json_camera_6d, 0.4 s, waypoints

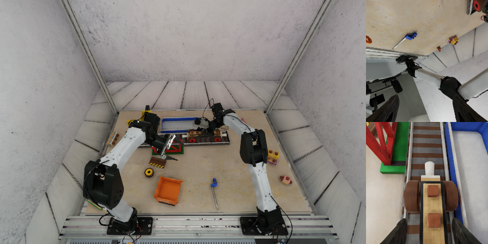R 101 70 1010, -70 45 56, -4 -80 60, 56. L -18 139 751, 83 46 32, 40 -89 23, 72. Camera 880, -1 -66 -75
{"right": {"position": [0.101, 0.070, 1.010], "rotation": [-0.713, -0.400, -0.576, -0.037, -0.799, 0.600], "gripper": 0.056}, "left": {"position": [-0.018, 0.139, 0.751], "rotation": [-0.384, 0.062, 0.921, 0.401, -0.888, 0.227], "gripper": 0.072}}

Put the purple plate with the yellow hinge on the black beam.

{"right": {"position": [0.174, 0.023, 0.931], "rotation": [-0.726, -0.655, -0.210, 0.361, -0.623, 0.694], "gripper": 0.092}, "left": {"position": [-0.018, 0.139, 0.751], "rotation": [-0.385, 0.060, 0.921, 0.401, -0.888, 0.226], "gripper": 0.073}}
